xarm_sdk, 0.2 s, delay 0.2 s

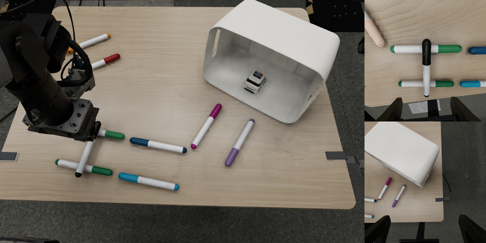R 278 -277 314, 47 1 -88, -2 -100 -2, 92. L 246 217 96, -2 0 -100, -18 -98 0, 63. Camera 45 -12 567, 44 3 -90, 3 -100 -2
right.set_servo_cartesian([278.2, -277.0, 313.8, -178.9, -27.9, -1.6])
right.set_gripper_position(850)
left.set_servo_cartesian([245.9, 217.3, 96.5, 179.8, 1.4, -10.3])
left.set_gripper_position(580)

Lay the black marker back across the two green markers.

right.set_servo_cartesian([278.3, -276.9, 314.0, -178.9, -28.0, -1.6])
left.set_servo_cartesian([249.3, 218.1, 145.7, 180.2, -0.4, -10.3])
left.set_gripper_position(849)
